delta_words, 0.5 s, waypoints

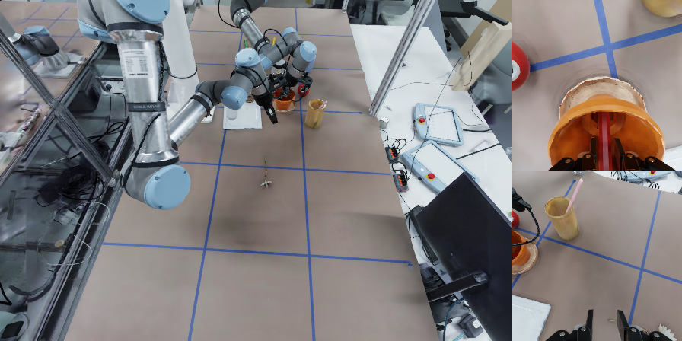R 74 783 815, 33 94 9, 26 0 -96, 35. L 135 946 1143, -32 94 10, -30 0 -95, 28. Camera 1006, 0 82 57, 100 0 0

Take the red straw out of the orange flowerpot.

R right 0 tipaway 0 open 1 L up 40 away 1 close 28
